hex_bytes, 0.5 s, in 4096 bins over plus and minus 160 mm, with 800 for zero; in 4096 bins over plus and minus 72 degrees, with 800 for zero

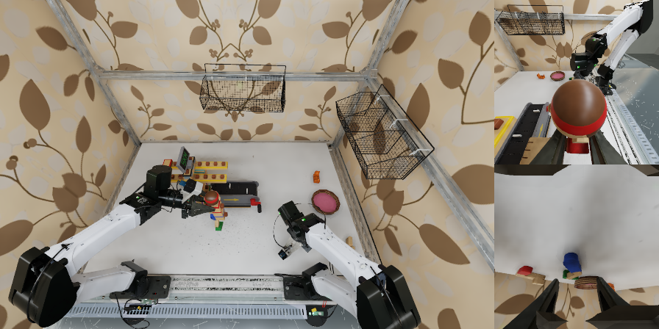R 226 804 285, 34 90 27, -62 0 78, 55. L -118 612 322, 97 23 -5, -5 0 -100, 31. Camera 867, 0 78 63, 100 0 0

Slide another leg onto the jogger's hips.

8027F77FF80080080067B806803807800800800EE8
